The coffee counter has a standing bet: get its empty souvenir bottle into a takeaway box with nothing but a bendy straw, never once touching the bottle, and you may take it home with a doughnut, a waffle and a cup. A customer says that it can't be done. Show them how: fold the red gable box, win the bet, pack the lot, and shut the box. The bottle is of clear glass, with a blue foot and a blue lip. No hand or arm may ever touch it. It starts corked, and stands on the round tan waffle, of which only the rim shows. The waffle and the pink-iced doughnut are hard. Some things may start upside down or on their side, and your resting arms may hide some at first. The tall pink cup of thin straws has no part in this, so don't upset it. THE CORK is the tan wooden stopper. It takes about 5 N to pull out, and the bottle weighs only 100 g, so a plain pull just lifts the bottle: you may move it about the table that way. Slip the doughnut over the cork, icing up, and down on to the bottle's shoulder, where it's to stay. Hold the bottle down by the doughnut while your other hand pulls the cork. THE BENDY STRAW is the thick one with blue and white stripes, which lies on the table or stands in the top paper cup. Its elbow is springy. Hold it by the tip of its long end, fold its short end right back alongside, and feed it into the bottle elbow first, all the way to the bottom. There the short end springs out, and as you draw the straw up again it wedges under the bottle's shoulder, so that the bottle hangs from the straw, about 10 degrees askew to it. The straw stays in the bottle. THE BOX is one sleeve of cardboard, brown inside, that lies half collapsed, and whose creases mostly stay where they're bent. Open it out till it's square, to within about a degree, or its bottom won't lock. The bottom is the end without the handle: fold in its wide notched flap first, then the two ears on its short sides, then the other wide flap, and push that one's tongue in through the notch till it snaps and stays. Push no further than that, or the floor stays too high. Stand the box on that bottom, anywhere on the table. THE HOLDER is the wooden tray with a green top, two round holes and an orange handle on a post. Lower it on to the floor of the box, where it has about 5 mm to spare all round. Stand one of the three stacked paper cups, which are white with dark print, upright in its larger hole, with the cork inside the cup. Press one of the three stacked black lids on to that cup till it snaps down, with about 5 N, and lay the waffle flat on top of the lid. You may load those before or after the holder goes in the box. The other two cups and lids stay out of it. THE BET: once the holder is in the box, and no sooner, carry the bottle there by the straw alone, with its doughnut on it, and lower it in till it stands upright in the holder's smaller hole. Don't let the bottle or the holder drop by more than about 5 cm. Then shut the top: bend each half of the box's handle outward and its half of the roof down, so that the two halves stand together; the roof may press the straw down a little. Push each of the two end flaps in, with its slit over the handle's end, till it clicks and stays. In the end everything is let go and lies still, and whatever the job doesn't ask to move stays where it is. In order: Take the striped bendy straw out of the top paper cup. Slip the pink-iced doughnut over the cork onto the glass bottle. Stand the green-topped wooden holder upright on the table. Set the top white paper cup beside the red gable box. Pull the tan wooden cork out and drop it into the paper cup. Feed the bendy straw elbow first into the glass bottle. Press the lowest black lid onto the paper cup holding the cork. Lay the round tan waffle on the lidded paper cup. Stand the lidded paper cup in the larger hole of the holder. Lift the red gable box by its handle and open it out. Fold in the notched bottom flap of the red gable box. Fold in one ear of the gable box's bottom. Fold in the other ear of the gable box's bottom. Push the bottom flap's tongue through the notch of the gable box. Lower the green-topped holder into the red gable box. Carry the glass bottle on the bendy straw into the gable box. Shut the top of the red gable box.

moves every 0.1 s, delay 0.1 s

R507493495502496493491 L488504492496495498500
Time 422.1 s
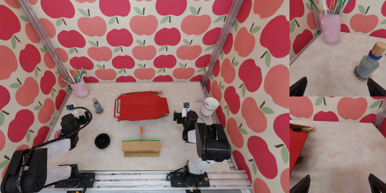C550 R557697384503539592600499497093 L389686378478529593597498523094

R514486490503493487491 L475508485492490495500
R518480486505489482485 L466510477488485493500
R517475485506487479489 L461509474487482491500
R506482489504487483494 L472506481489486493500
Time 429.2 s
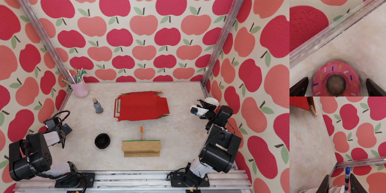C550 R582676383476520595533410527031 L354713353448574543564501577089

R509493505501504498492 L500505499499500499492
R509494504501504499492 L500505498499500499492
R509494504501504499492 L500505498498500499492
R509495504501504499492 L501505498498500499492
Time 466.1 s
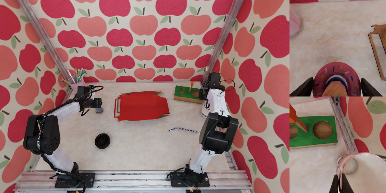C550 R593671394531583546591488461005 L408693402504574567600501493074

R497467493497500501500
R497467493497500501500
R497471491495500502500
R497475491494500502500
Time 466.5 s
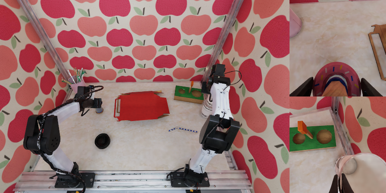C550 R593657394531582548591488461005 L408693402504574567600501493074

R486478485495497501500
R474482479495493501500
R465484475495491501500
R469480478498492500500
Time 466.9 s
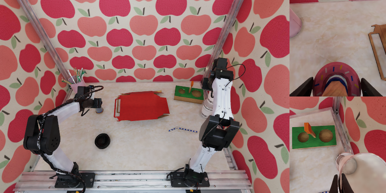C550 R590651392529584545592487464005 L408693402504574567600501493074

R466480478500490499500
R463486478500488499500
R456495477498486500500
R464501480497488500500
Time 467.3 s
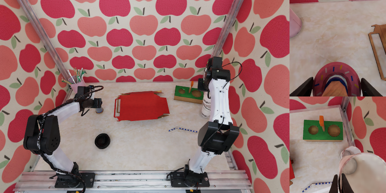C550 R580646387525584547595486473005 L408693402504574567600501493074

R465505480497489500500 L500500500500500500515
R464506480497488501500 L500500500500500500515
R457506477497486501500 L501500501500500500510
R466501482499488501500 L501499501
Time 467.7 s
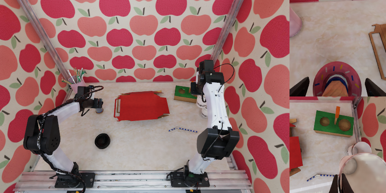C550 R569648383520586546598485485005 L408693402503575566600501493087

R466502480499488501500 L501499501
R464504479499488501500 L501498502
R457508476498485501500 L501497502
R466505480498488501500 L501497502
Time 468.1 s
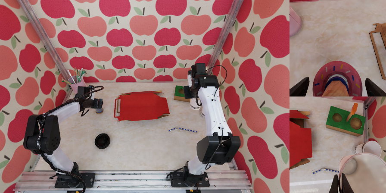C550 R558649378514587547599485498005 L408693402503575566600502494087

R468504480499488501500 L501491501504500499500
R467506479499488501500 L500485501507500499500
R459509475498485501500 L500479500510500499500
R468505480499489502500 L500475502511500499500
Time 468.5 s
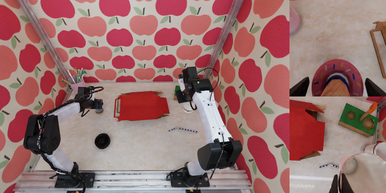C550 R547651372508588547598485511005 L408695401503576565600502494087

R469505481500489502500 L501465506514501499500
R467507479499488502500 L501460508516501498500
R460509476499486502500 L500461505517501498500
R469505481500489502500 L501466505515501498500
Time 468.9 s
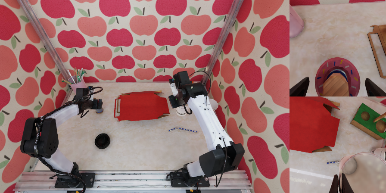C550 R536652367501589546596486524005 L408691400503571570600502494087

R470506481501490503500 L501465505515501498500
R468507481501489504500 L501464506515501498500
R461508478501487504500 L501462505516501498500
R469505484501490504500 L500464505515501499500
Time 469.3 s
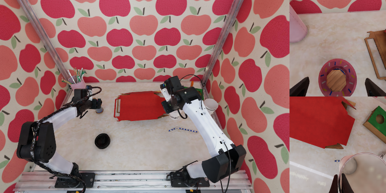C550 R526655361495589545592487537005 L408686400504566575600501494087

R469505484502490504500 L501473507512500499495
R467506483502490505500 L501483508510501499495
R460508479502487505500 L502490508508501499492
R469505484502490505500 L502491507507501499492
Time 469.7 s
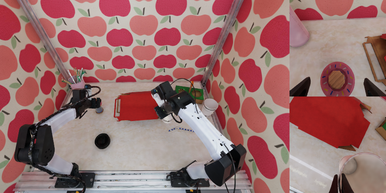C550 R516657355488589543586488549005 L408683400504562579600501494082

R469507486502491505500 L502492508507501499492
R467510486501490505500 L502495508506501499492
R459513483501487505500 L503499508506501499492
R467510487501490504500 L503499508505501499492
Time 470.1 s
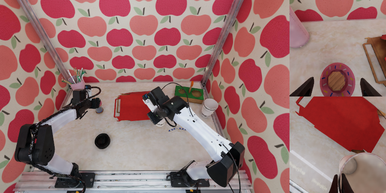C550 R506660350481589542580489559005 L408684401504560580600501494071

R466513490501490504500 L503495507505501499492
R463517491501489504500 L502491507506500499492
R458523489501487503500 L502489507506500499492
R464520491501489503500 L501490506506500499492
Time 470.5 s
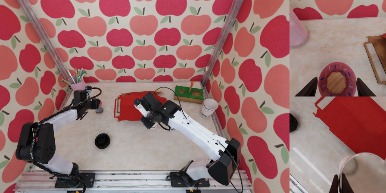C550 R496663346474588540572490569005 L408686401504560580600501494059

R463517493502488504500 L501490506505500499492
R460515493503487505500 L501490506505500499492
R455517491504485505500 L501490506505500499495
R462515491503487505500 L501490506505500499500
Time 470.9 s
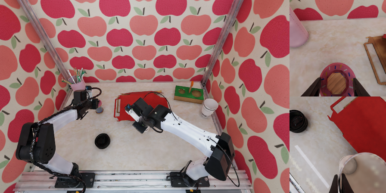C550 R485668343469587538564490576005 L408686401504560580600502494048

R464519493504488504500 L501490506505500499500
R465521494504489504500 L501490505505500499500
R464524494504489504500 L501490506505500499500
R473518496503492503500 L501491505504500499500
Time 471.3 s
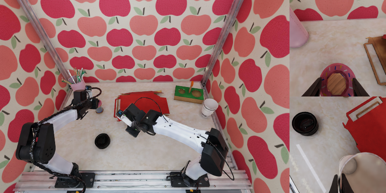C550 R475674341463586536555489583005 L408686401504560580600502494048

R481517498503495503500 L501492504504500499500
R487516499502497503500 L501493504504500499500
R490520498 L501493504504500499500
R491521498501499501500 L501493503503500499500
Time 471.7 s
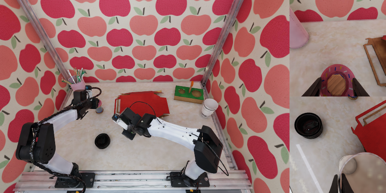C550 R470680340461585535551488585005 L408685402504559581600502494048

R492518498 L501494503503500499500
R493511498 L501494503503500499500
R495510499 L501494503503500499500
R497510500 L501494503503500499500
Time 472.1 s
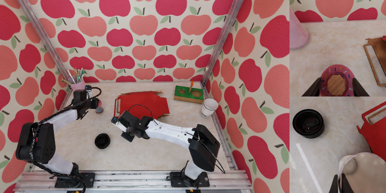C550 R468684340460585535550488586005 L408685402504559581600502494048

R498513499 L501494503503500499500
R499515499 L501494502
R499513499 L501496502
R498510499 L501497501
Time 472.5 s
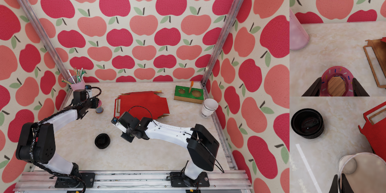C550 R468687340460585535550488586005 L408684402504557582600501494048

R498507499 L500497500
R499505499 L500498500
R500505498
R500506498 L501498500
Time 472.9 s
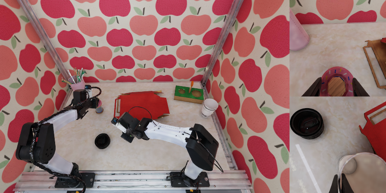C550 R467687340460585535550488586005 L408684403504557582600501494048

R500506498 L501498500
R500506498 L501498500
R501506498
R501506498
R500505498
R499502499
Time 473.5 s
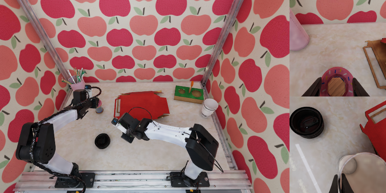C550 R467688340460585535550488586005 L408684403504557582600501494048

R499502499
R500502499
R500502499
R500502499
R500502499
R500502499
R500502499
hold
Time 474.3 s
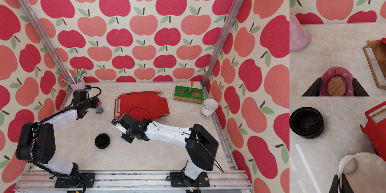C550 R467689340460584535550488586005 L408684403504557582600501494048

hold
hold
hold
hold
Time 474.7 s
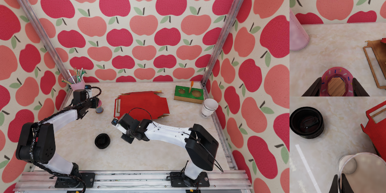C550 R467689340459584535550488586005 L408684403504557582600501494048

hold
R500500500500500499521 L500499500500500500495
R500500500500500499522 L500499500500500500495
R500499500500500499514 L500499500500500500490
L500499500500500500490
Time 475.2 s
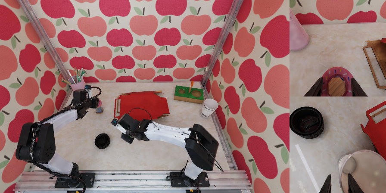C550 R467689340460584536550488586026 L408684403504557582600501494042

L500499500500500500490
L500499500500500500490
L500500500500500500490
L500500500500500500490
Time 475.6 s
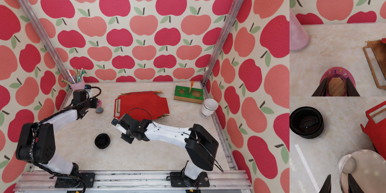C550 R467689340460584536550488586026 L408684403504557582600501494027

L500500500500500500490
L500500500500500500490
L500500500500500500495
L500500500500500500495
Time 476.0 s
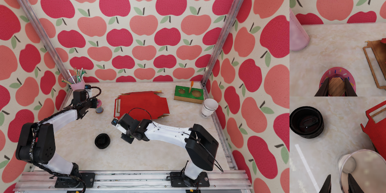C550 R467689340460584536550488586026 L408684403504557582600501494023

L500500500500500500495
L500500500500500500505
R502486499501500501500
R502470498502500503500
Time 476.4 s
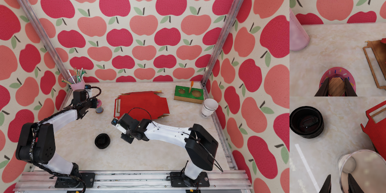C550 R467689340460585535550488586026 L408684403504557582600501494023

R503458498502500504500
R510449494502497507509
R517448490501494509509
R525466486500488512520
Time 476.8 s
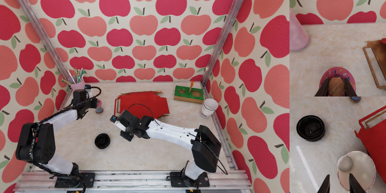C550 R468678339457583537550488586032 L408684403504557582600501494023

R527484484499483514516
R526502482498481514524 L500484499501500500500
R518506482499480514516 L500470498503500500500
R509500483501480516508 L500456498504501500500
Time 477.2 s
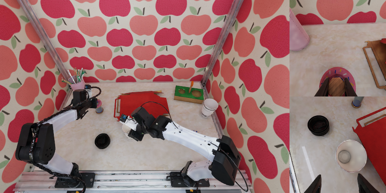C550 R479674336446579530542494590061 L408683402504557582600501494023

R501493488502484514500 L501459502505501500500
R503492487503483516516 L509459495504505501500
R506494485503482518516 L518465484502510502500
R511499485503484517509 L520471480500512502500
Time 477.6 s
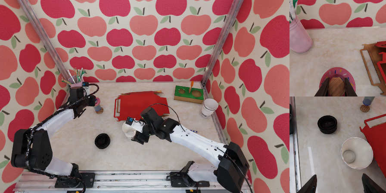C550 R483675333435573522531499595076 L408675400505556583600501494023

R510497482504483518511 L526475475500516502500
R508495481504482519511 L529481472500518503500
R509496481504482519506 L529486470499519503500
R510497480504482519500 L531491466498520504500
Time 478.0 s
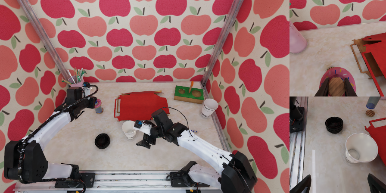C550 R489678330425564515522502598091 L415668391514556581598502481023

R510497478505481520500 L531497463497521504500
R510497477505482520500 L530501463496520504500
R510503477504482519500 L530500462496520503500
R509510477503483519500 L530499462496521503500
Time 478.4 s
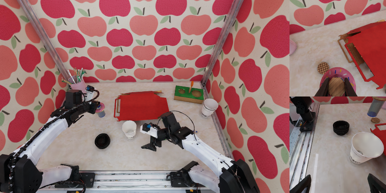C550 R494680327416553508511503599091 L423666381527558577593504464023

R508514478502484518500 L528499464497520503500
R502519483501487514500 L529499462497521503500
R496520489503489510500 L529500461496521502500
R493519494504492508500 L529501462496521502500
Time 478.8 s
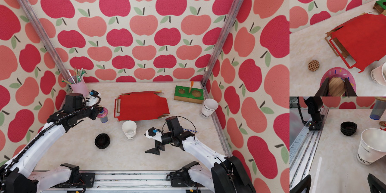C550 R497688324410544499501505600091 L431664370539560570585506448023

R495511495504494507500 L529501461497521501500
R497502494504495507500 L529501460497521501500
R498495493504495506500 L528502461497520500500
R499496491502496505500 L528502461497521500500
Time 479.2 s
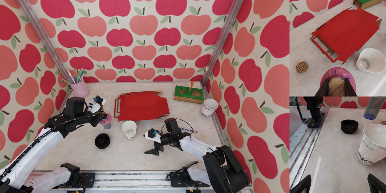C550 R496693325410543498499502600091 L439663359550562560574505433023

R499497490500496505500 L528504460497521500500
R499497490500496505500 L526504462497520500500
R500498489499496504500 L527505461497521499500
R500499488498496504500 L527506460497521498500
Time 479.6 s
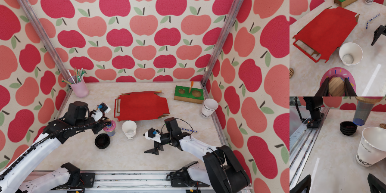C550 R496692326409542499499500600091 L447663347561563549560504420023

R500499488498496504500 L525506463498520498500
R501499488498496504500 L528506464499521497500
R501499488498496504500 L531505466499521496500
R501499488498496504500 L530504471500519496500
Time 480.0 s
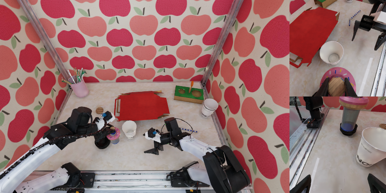C550 R496692326409542499499500600091 L455665336569563535544502410023

R501499488498496504500 L533507477501519495500
R501500488498496504500 L537509482501519494500
R500499490499497503500 L537511485501518494500
R500498492499497503500 L539515487502518494500
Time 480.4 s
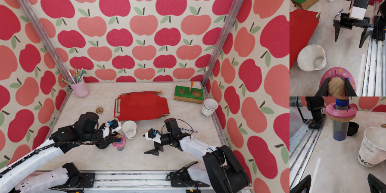C550 R496692325409541498498501600091 L463670328575562522528499404023

R500498493500497503500 L539514489504517492500
R500498493500497503500 L536512491505516492500
R500498493500497503500 L529511495504511493500
R500498493499498503500 L522508499504507493500
